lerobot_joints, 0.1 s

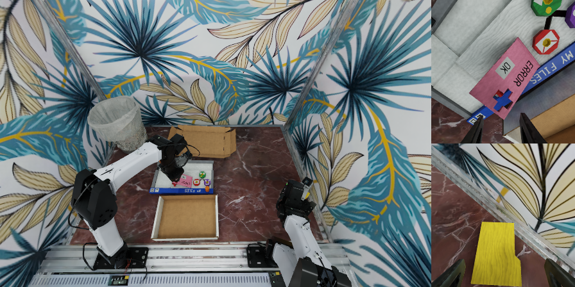R joints -19 57 17 0 31 12, 224 -471 78, 44 -70 -56, -76 -62 18, 89. L joints -31 108 93 -73 0 12, 309 120 107, 0 -1 -100, -69 -72 1, 39. Camera -38 -64 798, 62 -1 -78, -1 -100 1
{"right_j1.pos": -18.5, "right_j2.pos": 57.3, "right_j3.pos": 17.1, "right_j4.pos": -0.4, "right_j5.pos": 31.5, "right_j6.pos": 12.2, "right_grip.pos": 94, "left_j1.pos": -31.2, "left_j2.pos": 108.2, "left_j3.pos": 92.5, "left_j4.pos": -73.2, "left_j5.pos": 0.0, "left_j6.pos": 11.6, "left_grip.pos": 42}

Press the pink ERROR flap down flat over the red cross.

{"right_j1.pos": -18.5, "right_j2.pos": 57.3, "right_j3.pos": 17.1, "right_j4.pos": -0.4, "right_j5.pos": 31.5, "right_j6.pos": 12.2, "right_grip.pos": 95, "left_j1.pos": -31.8, "left_j2.pos": 109.0, "left_j3.pos": 91.8, "left_j4.pos": -71.7, "left_j5.pos": -0.1, "left_j6.pos": 13.0, "left_grip.pos": 41}
